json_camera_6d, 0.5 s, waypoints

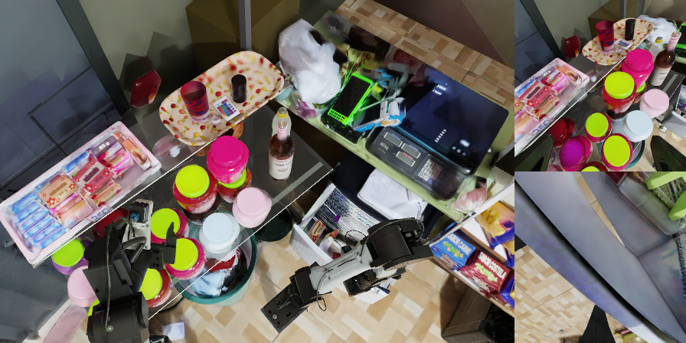R 314 369 1262, -1 47 89, 94 -29 16, 0. L -225 111 818, 5 -55 83, 99 16 4, 92. Camera 1231, 0 -45 -89
{"right": {"position": [0.314, 0.369, 1.262], "rotation": [-0.330, -0.837, 0.436, 0.944, -0.287, 0.162], "gripper": 0.000}, "left": {"position": [-0.225, 0.111, 0.818], "rotation": [0.158, -0.819, -0.552, 0.986, 0.159, 0.045], "gripper": 0.092}}

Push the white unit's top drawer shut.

{"right": {"position": [0.363, 0.308, 1.292], "rotation": [-0.097, -0.962, 0.255, 0.993, -0.112, -0.045], "gripper": 0.000}, "left": {"position": [-0.225, 0.111, 0.818], "rotation": [0.157, -0.820, -0.551, 0.986, 0.159, 0.045], "gripper": 0.092}}
